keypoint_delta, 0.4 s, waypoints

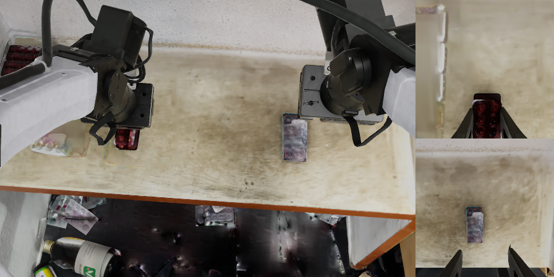R 163 579 325, 2 94 35, 100 1 -8, 50. L -134 674 365, 2 94 33, 100 1 -7, 29. Camera 700, 0 90 43, 100 1 0

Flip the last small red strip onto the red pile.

R500500500496500500505500499 L500500500521500499479500501
